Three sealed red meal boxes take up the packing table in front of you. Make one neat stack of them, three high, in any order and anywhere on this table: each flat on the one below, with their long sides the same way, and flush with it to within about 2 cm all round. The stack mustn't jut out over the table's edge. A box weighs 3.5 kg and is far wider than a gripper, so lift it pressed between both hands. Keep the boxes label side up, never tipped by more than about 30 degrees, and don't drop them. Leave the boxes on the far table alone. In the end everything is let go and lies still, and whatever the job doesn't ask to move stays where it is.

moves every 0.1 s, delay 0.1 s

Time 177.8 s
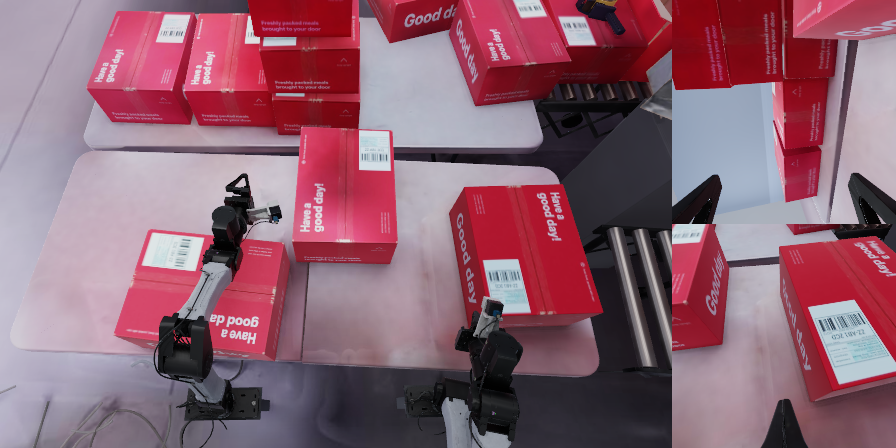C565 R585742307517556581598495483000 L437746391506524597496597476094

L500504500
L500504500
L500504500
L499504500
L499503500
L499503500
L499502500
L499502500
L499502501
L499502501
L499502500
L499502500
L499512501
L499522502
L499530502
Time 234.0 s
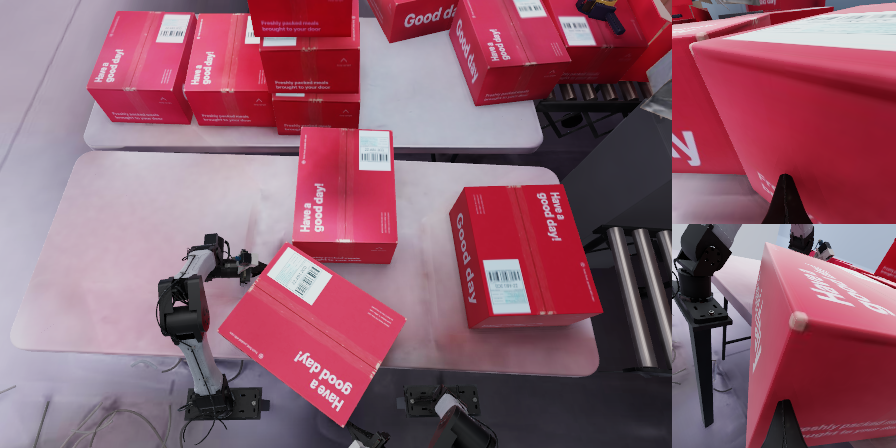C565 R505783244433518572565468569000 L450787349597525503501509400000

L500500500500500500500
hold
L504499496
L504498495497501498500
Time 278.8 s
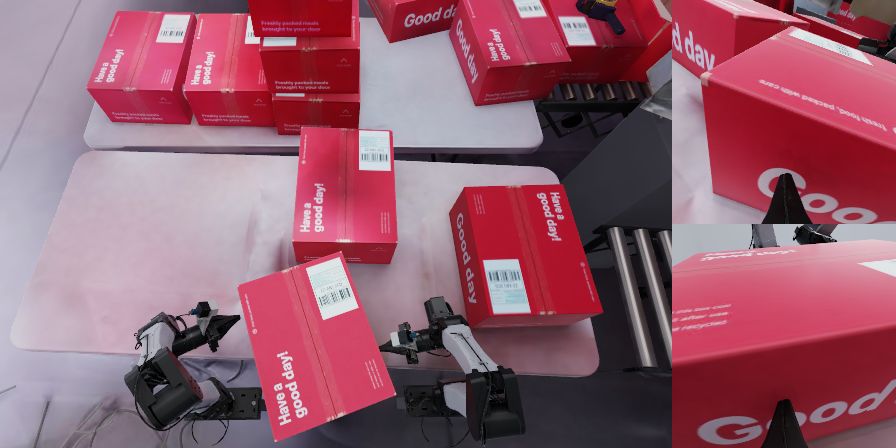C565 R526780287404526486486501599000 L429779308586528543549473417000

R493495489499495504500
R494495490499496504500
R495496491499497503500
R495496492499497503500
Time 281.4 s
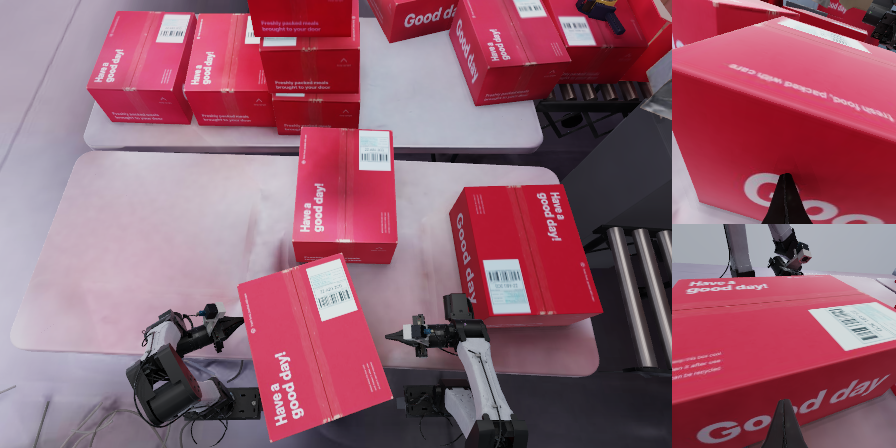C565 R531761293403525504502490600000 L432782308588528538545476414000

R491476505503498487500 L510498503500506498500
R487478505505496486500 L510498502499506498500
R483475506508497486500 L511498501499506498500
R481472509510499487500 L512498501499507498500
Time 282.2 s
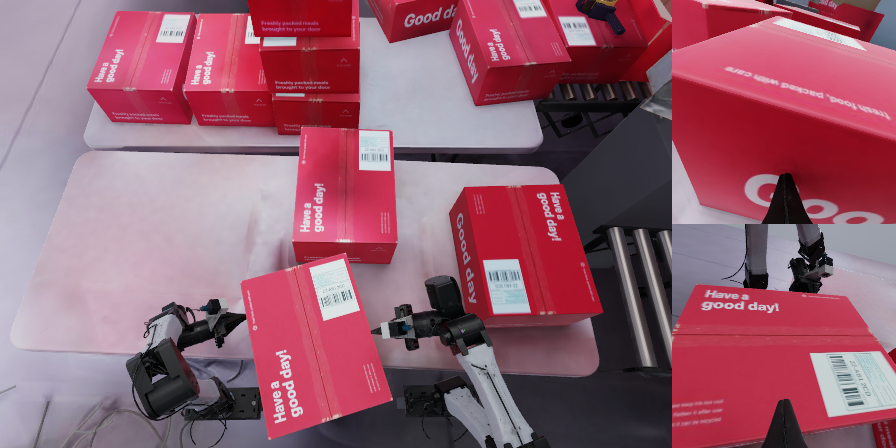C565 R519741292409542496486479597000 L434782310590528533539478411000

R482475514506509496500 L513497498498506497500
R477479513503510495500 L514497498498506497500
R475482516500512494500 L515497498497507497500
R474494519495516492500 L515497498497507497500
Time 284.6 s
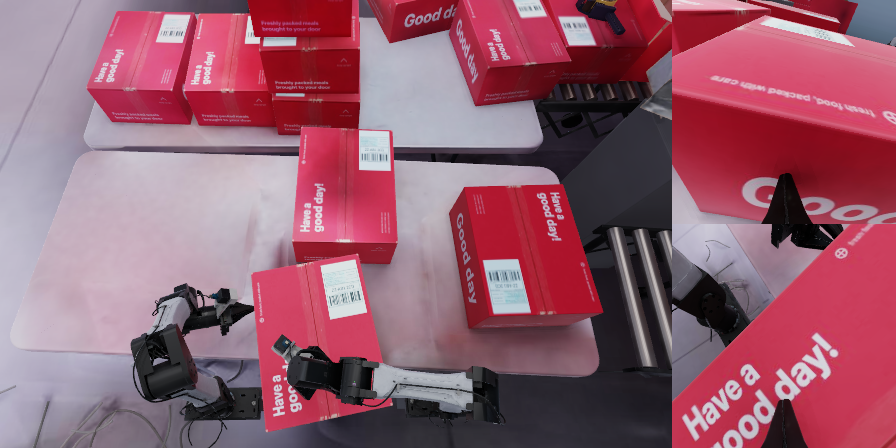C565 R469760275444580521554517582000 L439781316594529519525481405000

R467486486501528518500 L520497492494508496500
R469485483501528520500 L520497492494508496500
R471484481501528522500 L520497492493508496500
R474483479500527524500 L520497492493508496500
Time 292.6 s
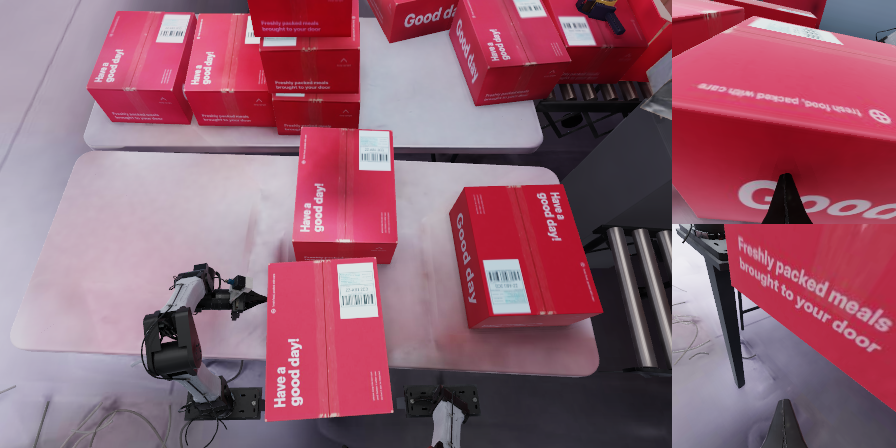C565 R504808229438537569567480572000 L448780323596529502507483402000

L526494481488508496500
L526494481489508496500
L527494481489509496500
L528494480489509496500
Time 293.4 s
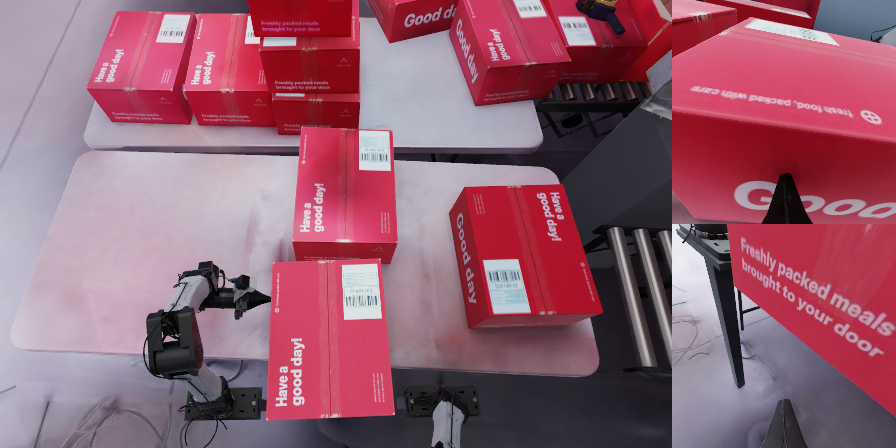C565 R504808229438537569567480572000 L451780323596528498503484401000

L527495480489509496500
L527495480489510496500
L527496480489510496500
L527496480489510496500
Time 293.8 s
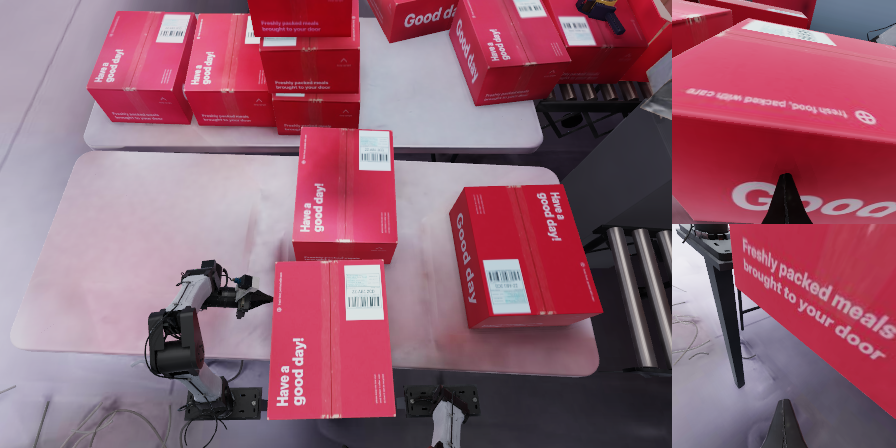C565 R504808229438537569567480572000 L453779323596528496501484401000

L527496479489509496500
L527496479490509497500
L527496479490509497500
L527496479490510497500
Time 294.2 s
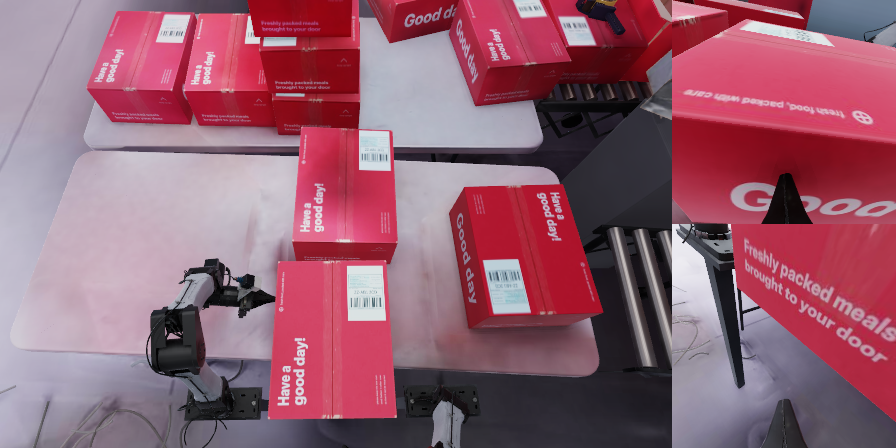C565 R504808229438537569567480572000 L454779323596528494499484401000

L527496479490510497500
L528496479490510497500
L526496478490509497500
L524497479489508497500
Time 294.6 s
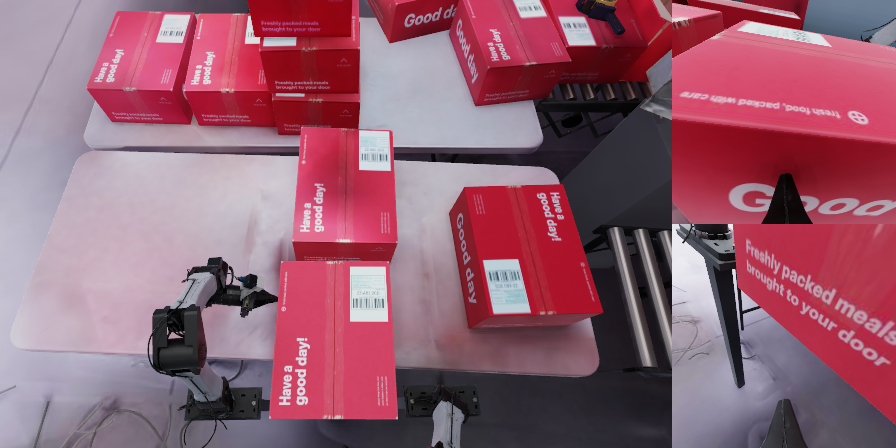C565 R504808229438537569567480572000 L456779323596528492496485401000

L522497479489508497500
L522497479489508497500
L522497479489508497500
L522497479489508497500
L522497479489508497500
L522497479489508497500
R499506503502501499500 L515497482491505498500
R499512507504502498500 L509497485493502498500
R499518510506502497500 L502497487494499498500
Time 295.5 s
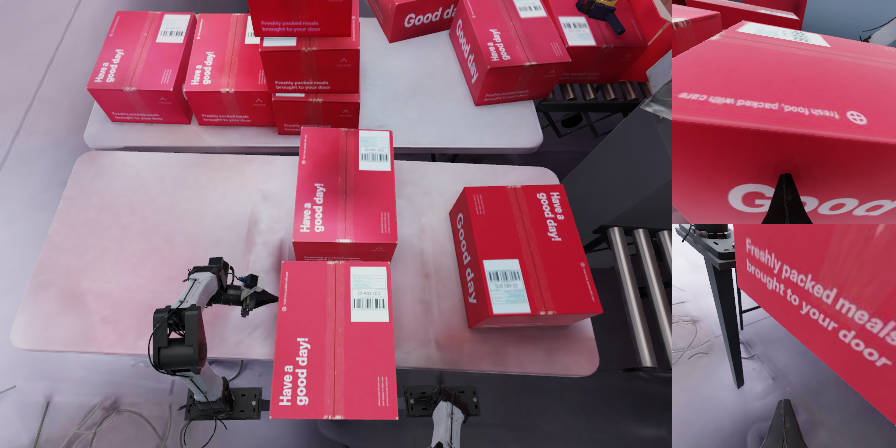C565 R504809230438537569567478571000 L456779323596527492496485401000

R498518512506503498500 L496497489496496499500
R497517511505503499500 L491500491497495501500
R496517509505503499500 L486501496500494502500
R497516510504503500500 L485511493498495504519
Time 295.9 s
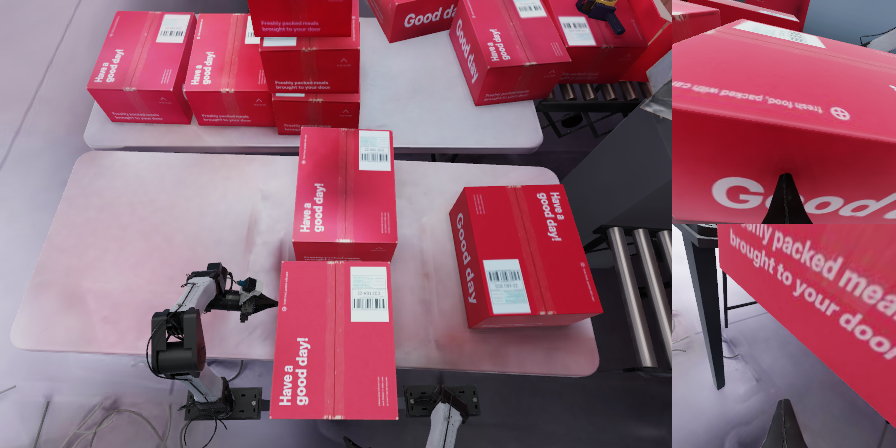C565 R505815234442533574567468567000 L455779320596526494499481402000

R497515511504502500500 L487521486495498506519
R497510513503502500500 L491529475491502508534
R497508514502502500500 L492534469489505509520
R498504510 L494528475491505507511
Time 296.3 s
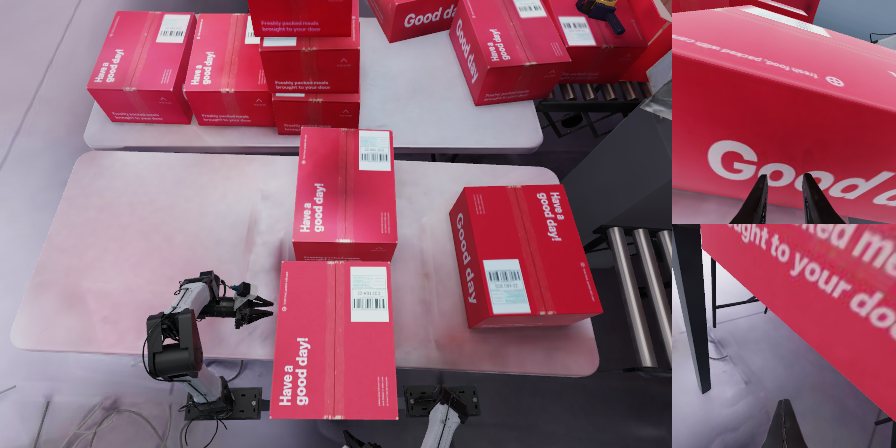C565 R505819238445530578569464563000 L451784316596528496504475403032

R498503512 L495528470488506507520
R498502513502500499500 L495526466487507507520
R498502511 L496521470488506505511
R496500508 L496519469488507505519
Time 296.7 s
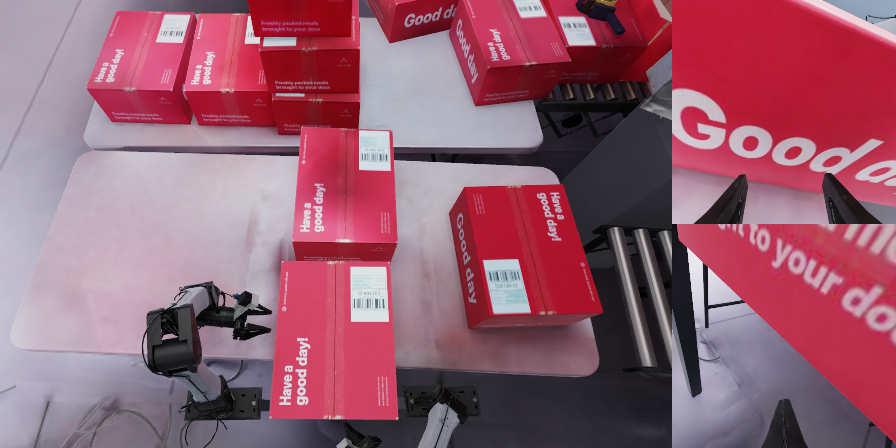C565 R505820243446529579569461561000 L449791309594533490502466406057

R496499506500500501500 L497516470489507504519
R497498508 L497515467488508504511
R496497505 L498512473490507503500
R497497504499500501500 L498509476491506502520
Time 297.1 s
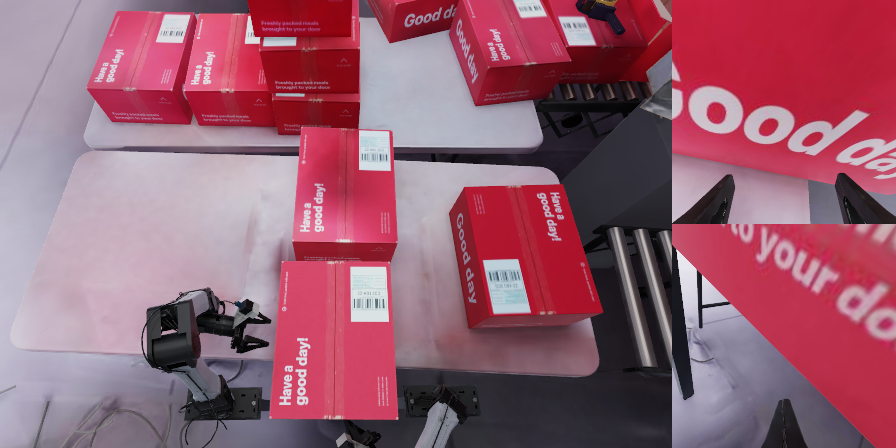C565 R505821247447528580569459559000 L448795302593534484499458409075

R496496502 L498507478492506502520
R496496502 L498506477491505501511
R496495502499500502500 L499505479491505501500
R495495500498500503500 L499504480492505501500
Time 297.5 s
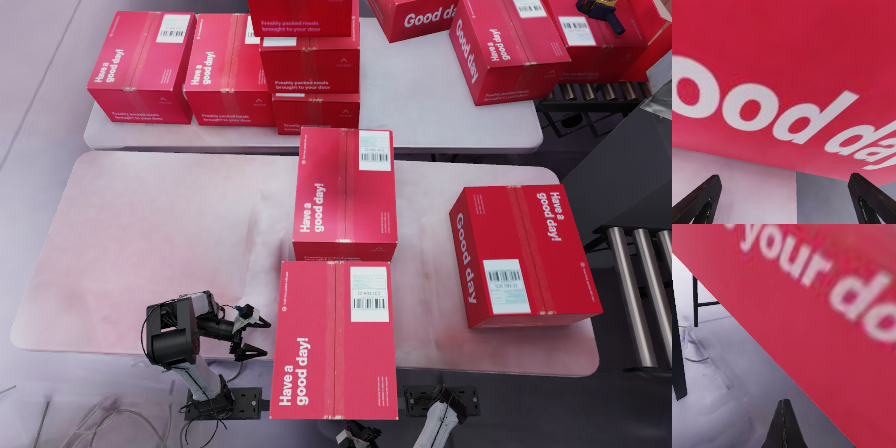C565 R506822249448527581569457559000 L448797298592534480497454411094

R495494499498500503500 L499503481492505501500
R496495500498500502500 L499503481492505501500
R496495501 L499503481492505501500
R496495500 L499502483493505501500
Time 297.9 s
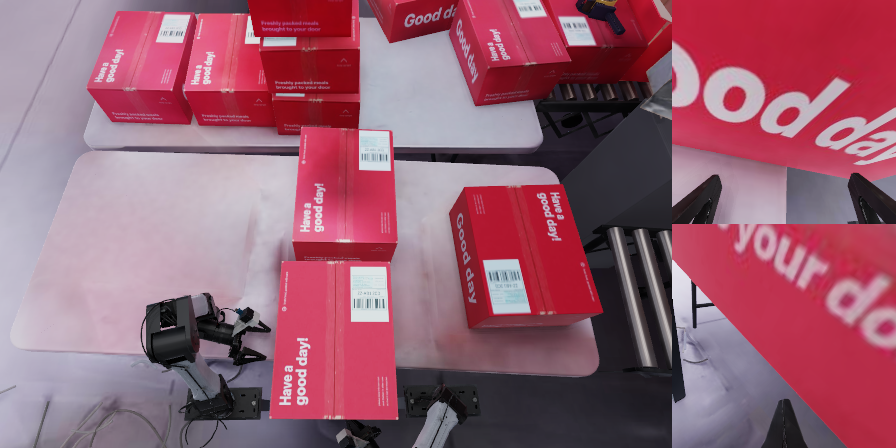C565 R506822250448527581569457558000 L447798295591533477495451413094

R496495498498500503500 L499501486494504501500
R495494497497500503500 L500501489494503501500
R495494496497500503500 L500501489494503501500
R495494496497500503500 L500500490494503501500
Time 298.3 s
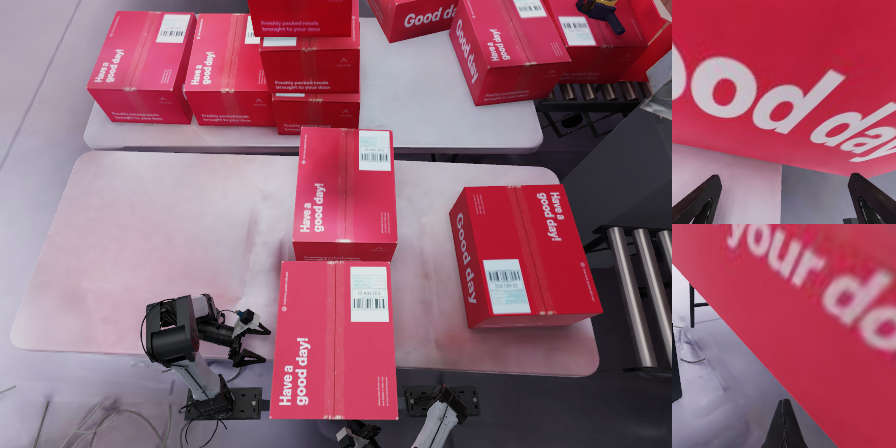C565 R506822250448526581569456558000 L447798294591533475495450413094

R495494496497500503500 L500500490494503501500
R495494496497500503500 L500500490494503501500
R495494496497500503500 L500500490494503501500
R495494496497500503500 L500500490494503501500
R496495497497500502500 L500500492495502501500
R497497498 L500500494496502500500
L500500497
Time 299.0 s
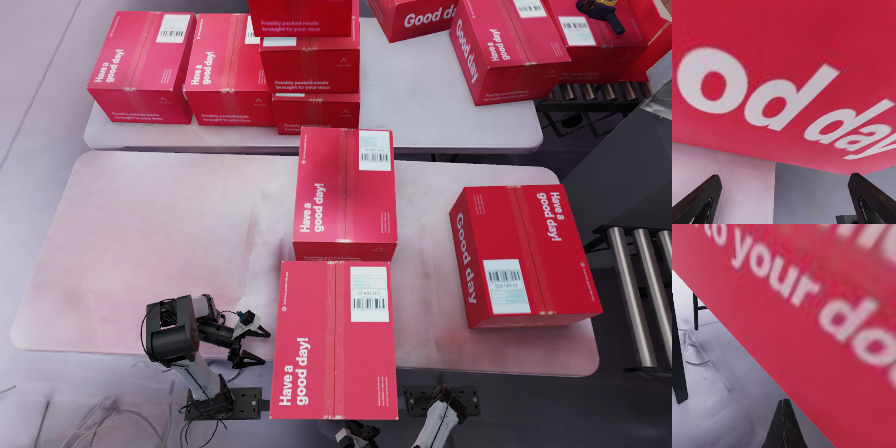C565 R505820249448527581570459559000 L447798292590533473493448415094

hold
hold
hold
hold
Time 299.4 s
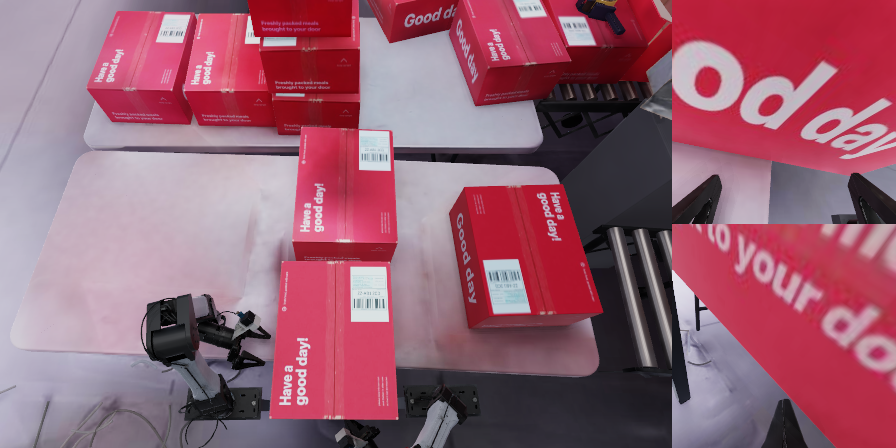C565 R504820249447527581570459559000 L447798292590533471493446416094

hold
hold
R500500503503502499500
R499500506506504498500
R498499508509505497500
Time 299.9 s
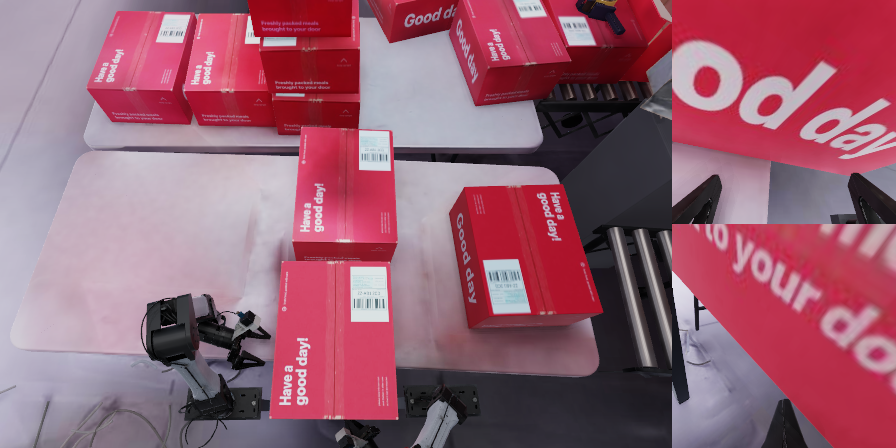C565 R504820249448527581570459559000 L447798292590533471493446416094

R500501511513506495500
R503497511513503495500
R503492508512500495500
R502486505510497496500
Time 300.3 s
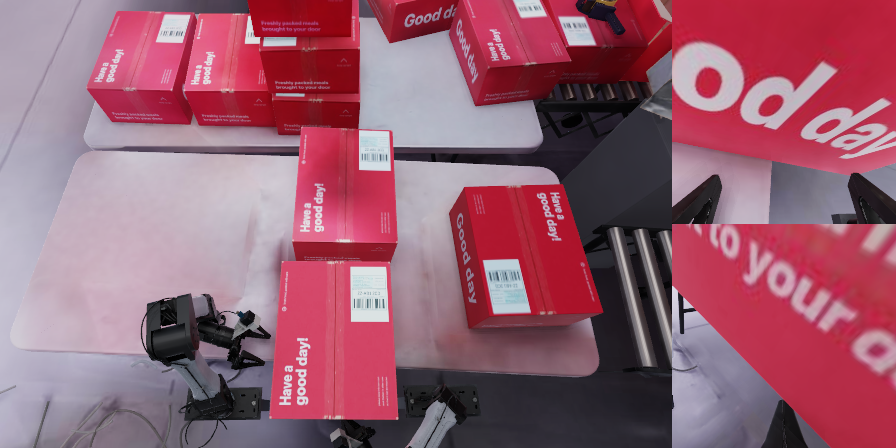C565 R502819251453522585572454552000 L447798292590533471493446416094

R500486503509496497500
R499483502510496497500
R497479502511495497500
R496476502512494497500
R496474501514493497500
R495472501515492496500
R494469501516491496500
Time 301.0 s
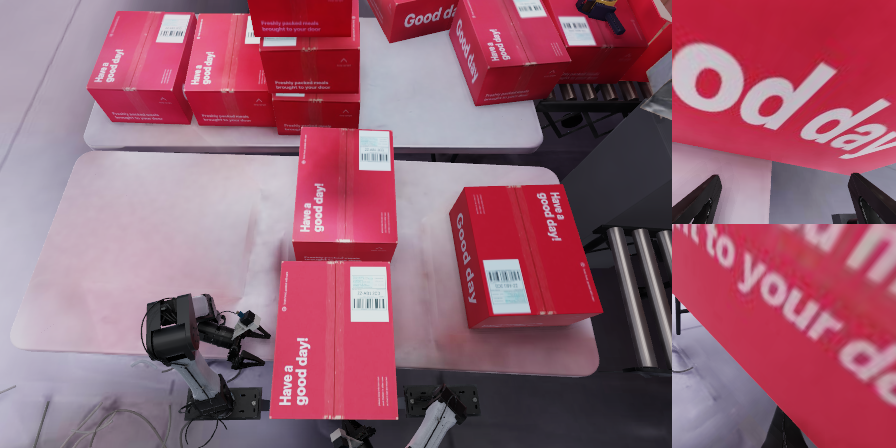C565 R502819251453521586572453551000 L447798292590533471493446416094

R493467500517490496500
R492464500518489496500
R490462498519489496500
R488460498520488497500
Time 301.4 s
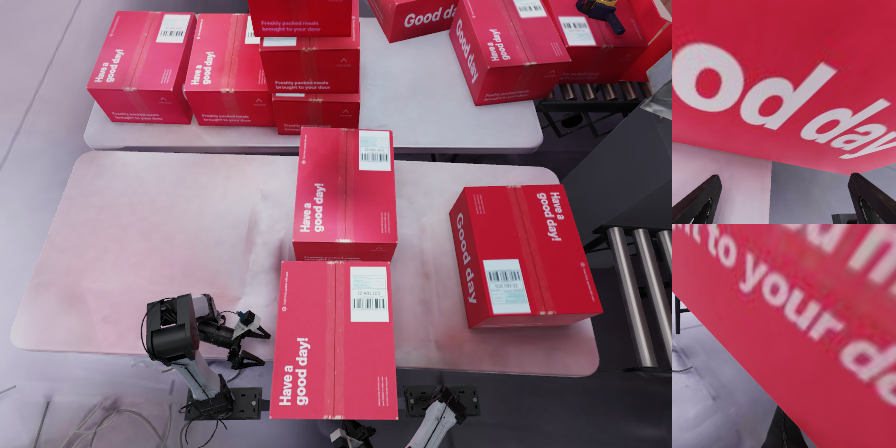C565 R503819251453521586571452551000 L447798292590533471493446416094

R489454498519488497500
R490449499519488497500
R489445499519488497500
R489441499519489498500
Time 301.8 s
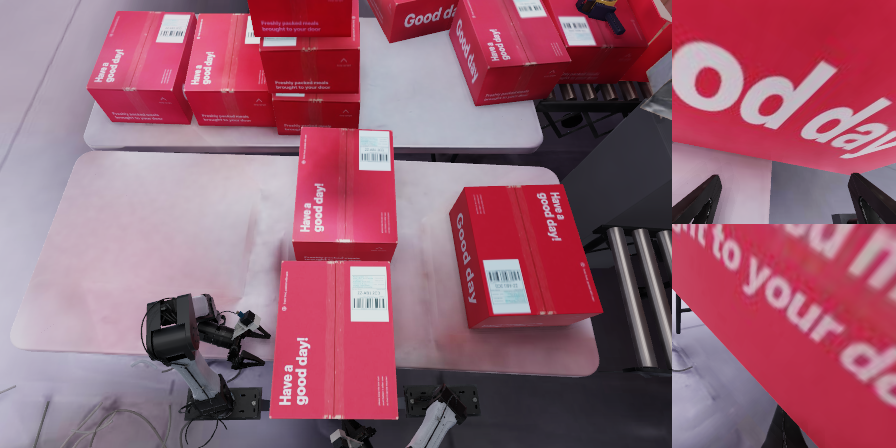C565 R502818251452521585571452552000 L447798292590533471493446416094

R489442501519489497500
R491442502520489497500
R491441503519490496500
R491441504520491496500
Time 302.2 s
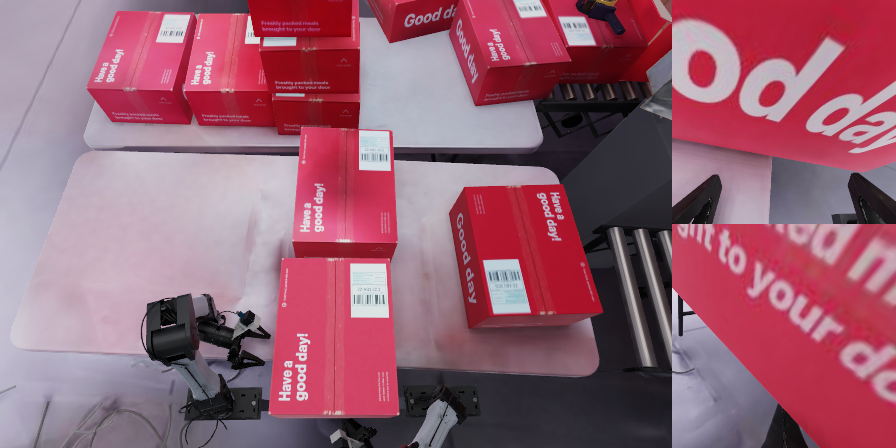C565 R502813251452522585571453552000 L447798292590533471493446416094

R491442505520491495500
R492442506520492495500
R492442507519493495500
R493442508519493495500
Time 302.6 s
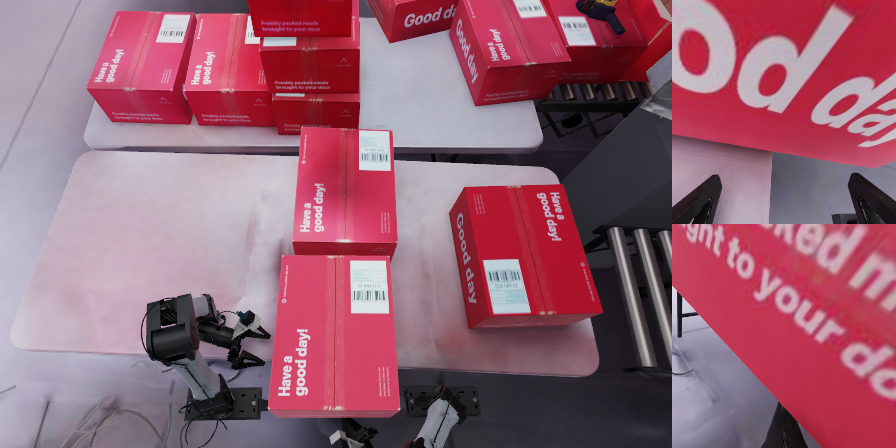C565 R502807251452522585571452552000 L447798292590533471493446416094

R492442509519494495500
R493443509518494495500
R492443509518494496500
R492444509517493496500
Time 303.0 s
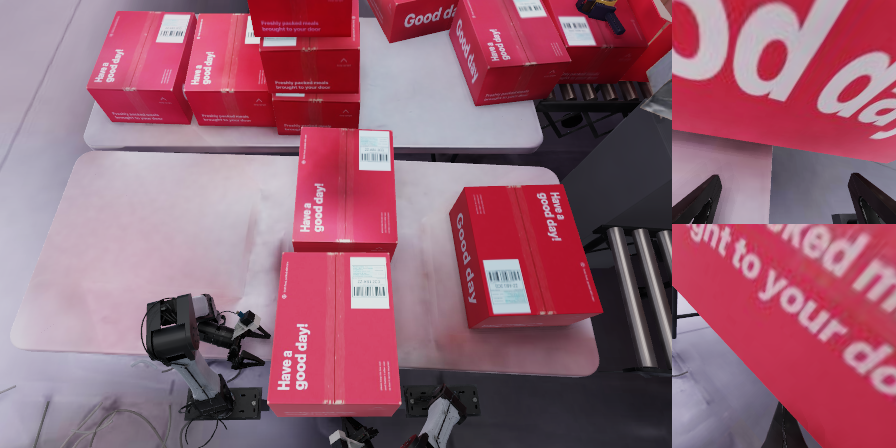C565 R502802251453521586571450550000 L447798292590533471493446416094

R492444510517493496500
R492444510516493497500
R492444510517492497500
R492446510517492496500
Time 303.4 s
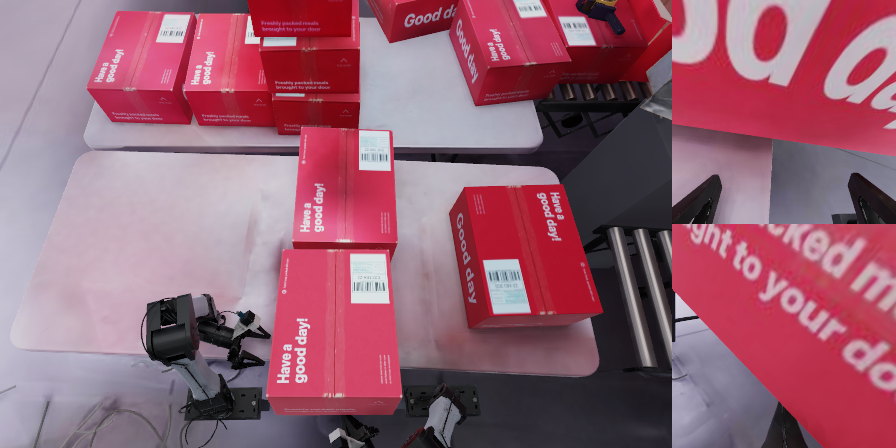C565 R502796253454521586572451550000 L447798292590533471493446416094

R492451509518492496500
R492456508518492496500
R492460507518492496500
R492462506518492496500
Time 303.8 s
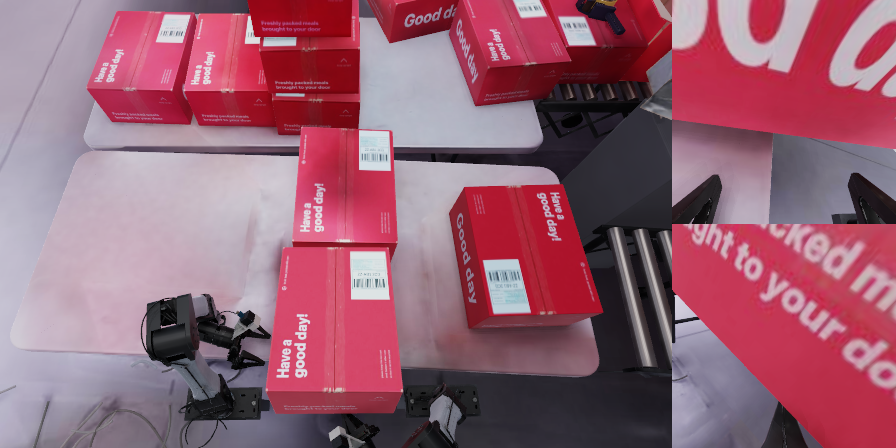C565 R502793253455522586572452550000 L447798292590533471493446416094

R492462506518492497500
R492462506518492497500
R492462506518492497500
R492462506518492497500
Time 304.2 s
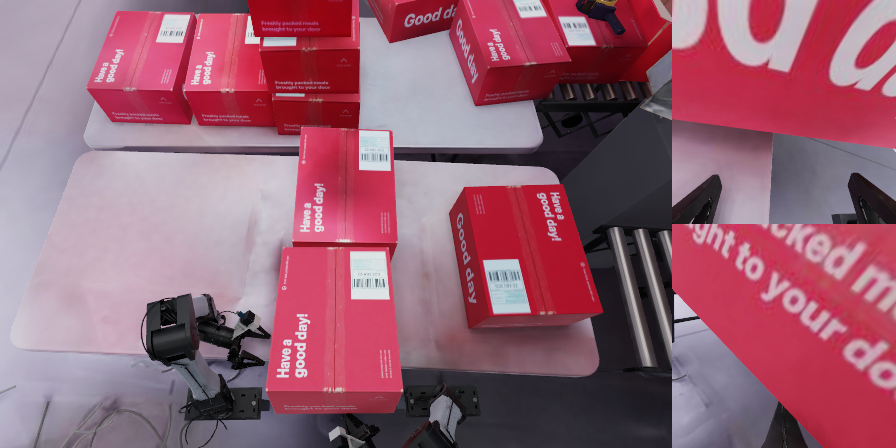C565 R503793253455522586572451550000 L447798292590533471493446416094

R492462506518491497500
R491462506517491497500
R491459505517491498500
R489455505517490500500
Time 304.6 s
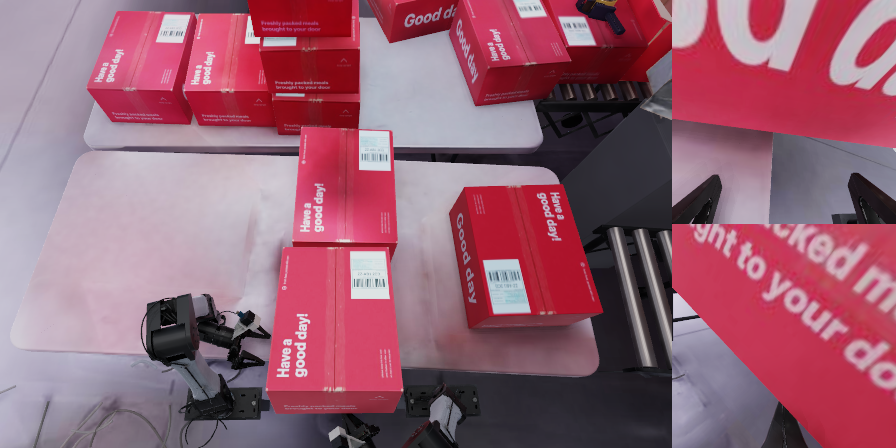C565 R503793253455522586571450550000 L447798292590533471493446416094

R488451504517490501500
R488448504517489502500
R487446503517488503500
R486445503518488503500
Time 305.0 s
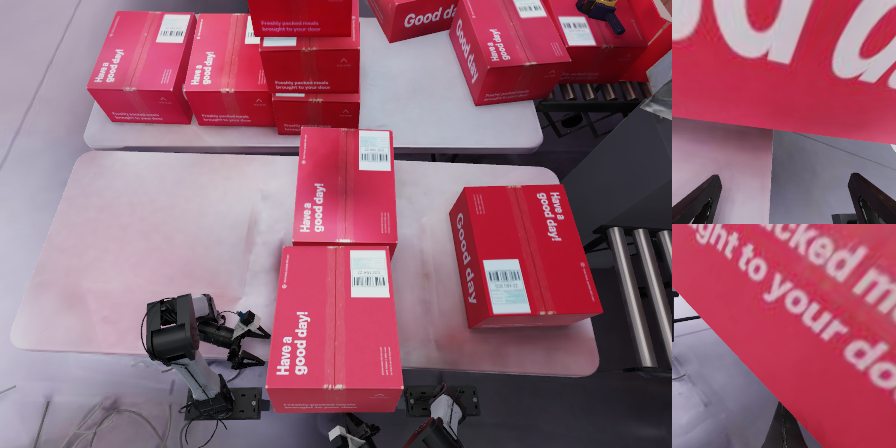C565 R503790254454522586571450550000 L447798292590533471493446416094

R486446503518488504500
R486447503519488504500
R486446502519488505500
R485444501519489506500
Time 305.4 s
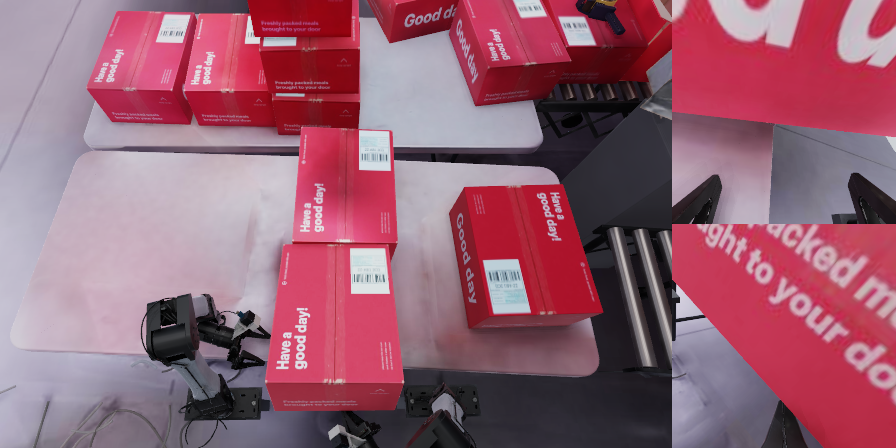C565 R502787254453523585569449552000 L447798292590533471493446416094

R485443500519489506500
R486441501520489506500
R486442501519489506500
R487443501519490506500
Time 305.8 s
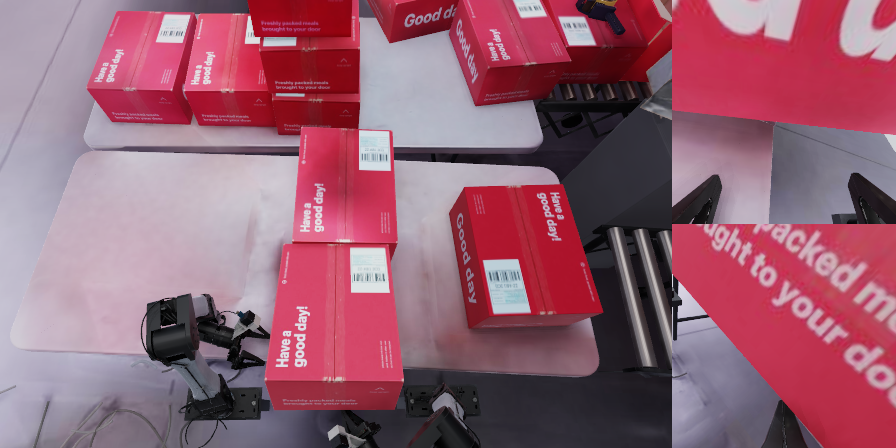C565 R502785254452524585568449553000 L447798292590533471493446416094

R488446502519490506500
R488449502520491506500
R489449503520491506500
R489450503520490505500
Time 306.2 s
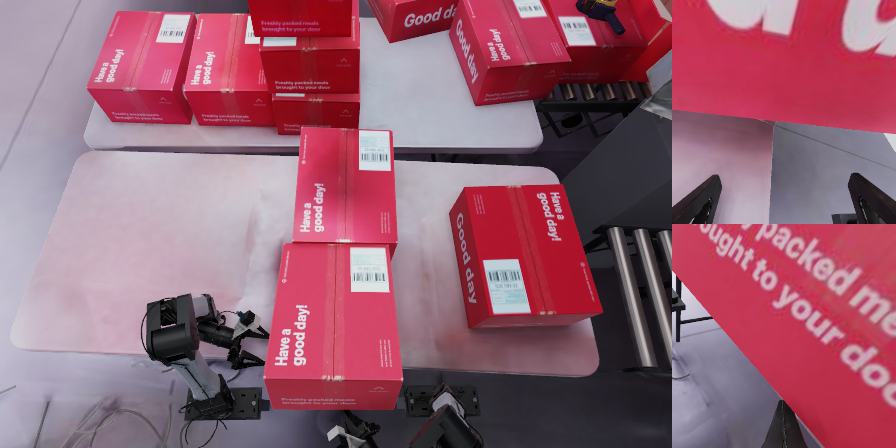C565 R501783254452524584569451553000 L447798292590533471493446416094

R489451503521490504500
R490452503521490503500
R490452503520490505500
R490452503520491505500
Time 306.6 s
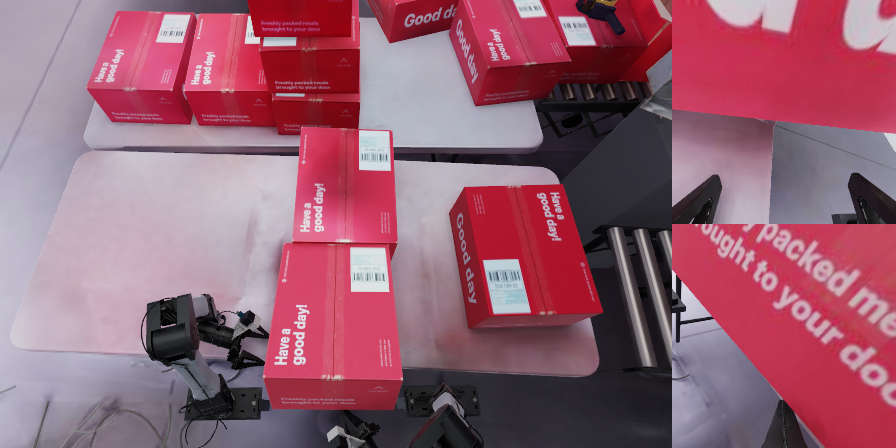C565 R501783254452523584568450553000 L447798292590533471493446416094

R490452503519491506500 L507502496502500500500
R489452503520490506500 L514505493503500500500
R490452503521490504500 L519506489504500500500
R490452503521490504500 L521505492507499500500
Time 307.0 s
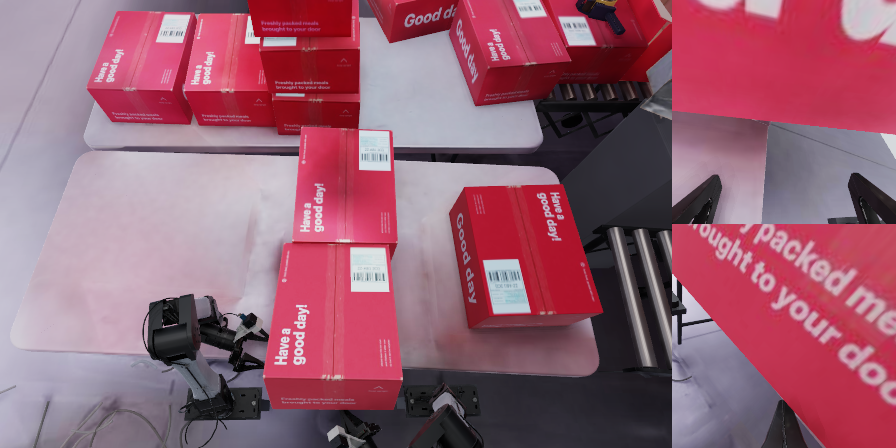C565 R501783254452523584569452553000 L449799289589532468491444417094

R490452503521490504500 L519502495509497499500
R490452503521490504500 L518500496509497498500
R490452503521490504500 L517497495506497497500
R490452503521490504500 L516496493505497496500
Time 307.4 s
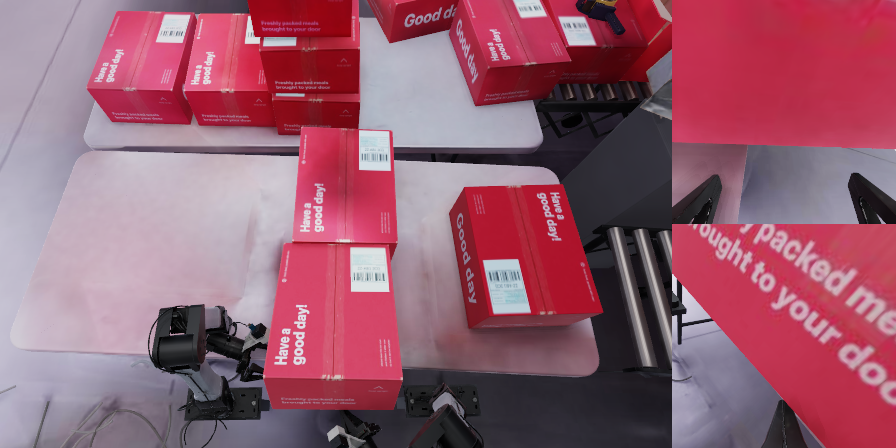C565 R501783254452523584569452553000 L455800283588533467489447416094

R490452503521490504500 L515493492504497495500
R490452503521490504500 L513492489503498495500
R490452503521490504500 L509493496503497496500
R490452503521490504500 L507493496503498496500
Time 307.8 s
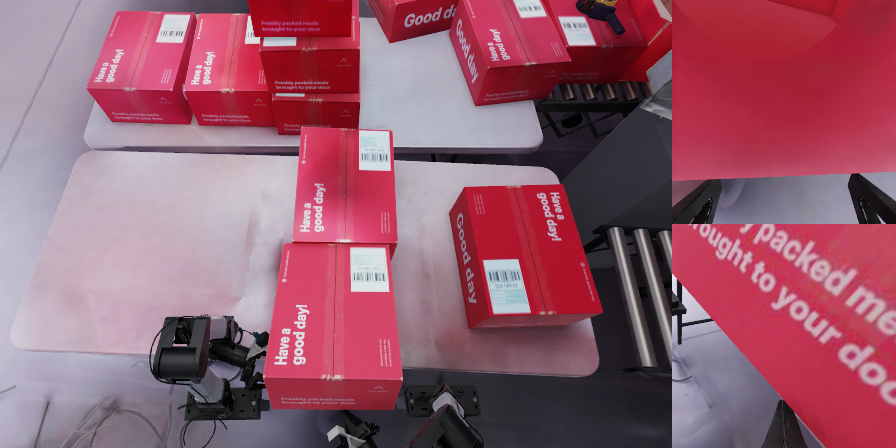C565 R501783254452523584569452553000 L458799278589532466487447416094

R490452503521490504500 L507493493503499496500
R490452503521490504500 L508492490504500496500
R490453503521490504500 L506494492505501496500
R489453503520490504500 L505495492506503497500
